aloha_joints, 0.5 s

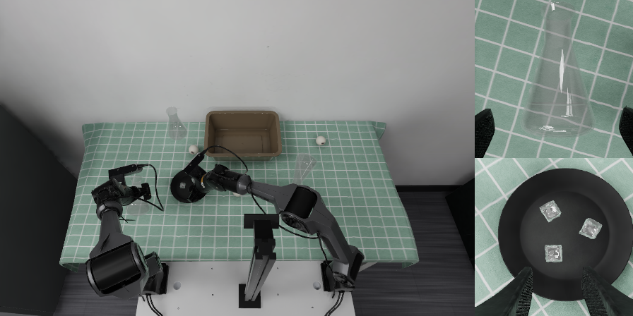R joints 60 125 -98 -4 37 8, 289 166 74, 28 40 -87, 81 -59 -1, 40. L joints 26 70 -36 -12 40 18, 237 384 112, 35 9 -93, 27 -96 1, 100. Camera -166 30 1013, 52 -1 -85, -1 -100 0
[0.450, 1.230, -0.632, -0.202, 0.698, 0.312, 1.00, 1.056, 2.181, -1.714, -0.074, 0.651, 0.136, 0.40]

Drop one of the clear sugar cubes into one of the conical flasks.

[0.436, 1.323, -0.592, -0.238, 0.564, 0.344, 1.00, 1.053, 2.252, -1.781, -0.061, 0.645, 0.108, 0.40]
